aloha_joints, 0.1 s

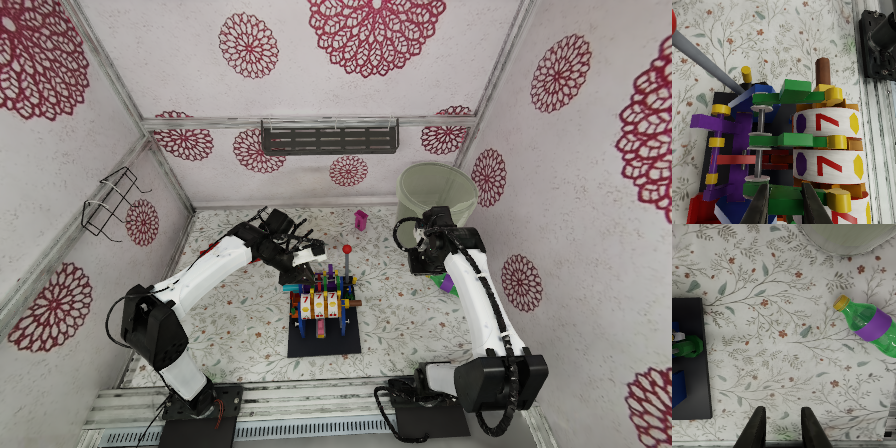R joints 0 76 79 -76 -1 0, 271 -304 234, 32 0 -95, 0 -100 0, 24. L joints -33 100 89 -59 37 44, 264 8 207, -11 -64 -76, -99 -3 16, 20. Camera -116 -46 884, 65 -3 -76, -4 -100 0
[-0.583, 1.748, 1.547, -1.036, 0.643, 0.777, 0.21, -0.008, 1.325, 1.381, -1.331, -0.012, 0.007, 0.26]

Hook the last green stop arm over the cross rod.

[-0.589, 1.753, 1.549, -1.044, 0.627, 0.788, 0.35, -0.008, 1.325, 1.381, -1.331, -0.012, 0.007, 0.26]
